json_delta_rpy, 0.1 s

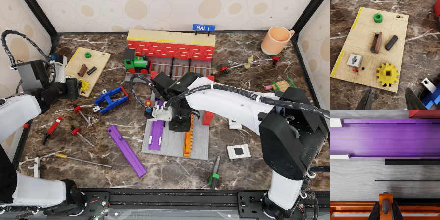R 254 -24 49, 0 1 -100, 99 -10 0, 16. L 401 368 90, 69 -4 -72, -5 -100 1, 46. Camera -3 5 702, 43 3 -90, 1 -100 -3

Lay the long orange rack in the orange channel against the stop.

{"right": {"position": {"x": -0.2, "y": -0.2, "z": -3.0}, "grip": 0.00}}
